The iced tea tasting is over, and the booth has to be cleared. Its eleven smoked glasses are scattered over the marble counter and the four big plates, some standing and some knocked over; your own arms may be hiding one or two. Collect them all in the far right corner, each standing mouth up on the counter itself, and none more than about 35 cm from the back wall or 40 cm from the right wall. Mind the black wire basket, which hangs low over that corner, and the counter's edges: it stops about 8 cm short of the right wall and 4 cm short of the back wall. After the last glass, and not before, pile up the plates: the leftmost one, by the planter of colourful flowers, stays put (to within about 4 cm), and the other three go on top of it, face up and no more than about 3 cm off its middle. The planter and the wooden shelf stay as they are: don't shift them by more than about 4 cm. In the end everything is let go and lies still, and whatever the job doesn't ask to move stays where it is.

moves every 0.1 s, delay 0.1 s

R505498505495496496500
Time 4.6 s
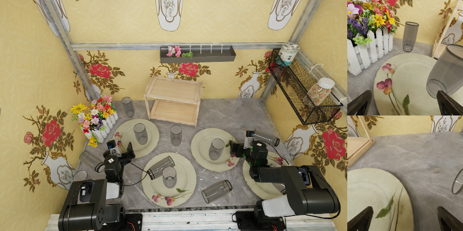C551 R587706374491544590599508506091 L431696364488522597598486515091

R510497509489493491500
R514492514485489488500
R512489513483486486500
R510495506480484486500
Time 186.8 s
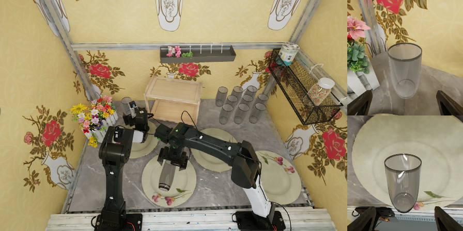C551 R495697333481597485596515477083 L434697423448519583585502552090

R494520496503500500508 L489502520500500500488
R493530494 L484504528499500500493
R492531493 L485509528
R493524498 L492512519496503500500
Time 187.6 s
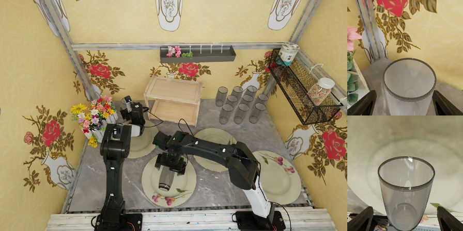C551 R492708331480597486596517479090 L425696435446517582584500555078

R499516498 L500511508496503500500
R499516498 L500510508496503500500
R500517498 L500510510497503501500
R501519497500502498500 L499510510497503501500
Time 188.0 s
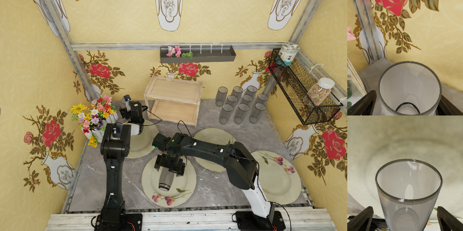C551 R491710330479597487596518479090 L424697437446517582584500555078

R501519497500502498500 L499511509496503500500
R501516497500502498500 L500510507497502500500
R501513498 L502508505497502500500
R501511498 L503508504497502500500
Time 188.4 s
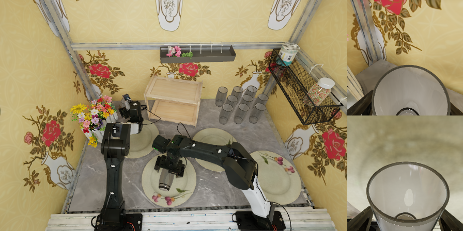C551 R490712330479597487596518479090 L422698439446517582584500555078

R503510498500502497500 L504508503497503500500
R503510497500502497500 L504508502497503500500
R504510497500502497500 L504508502497503500500
R503508498 L503508502497502500500
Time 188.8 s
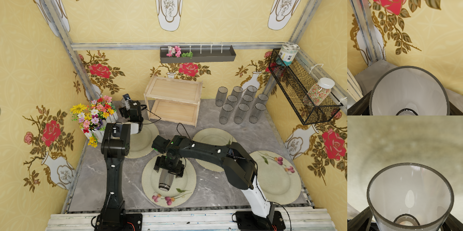C551 R490714330480597487596517478090 L423698439447518583584500554078

R502505499 L503508501497502500500
L502506501
L501503500
hold
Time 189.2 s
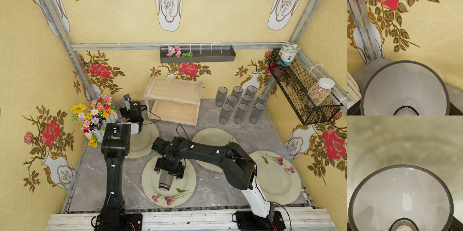C551 R491715330481597487596516477090 L423700439448520583585502553078

hold
hold
R501499500500499500460 L500499500500499500460
R501499500500499500460 L500499500500500500460
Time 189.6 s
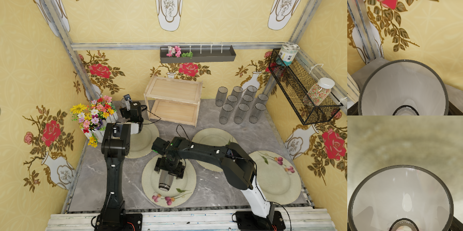C551 R491715330481597487596516477072 L423700439449520583585502552066

R500499500500500500460 L500499500500500500460
R500498500500500500460 L500499500500500500460
R500498500500500500460 L500498500500500500460
R500498500500500500460 L500498500
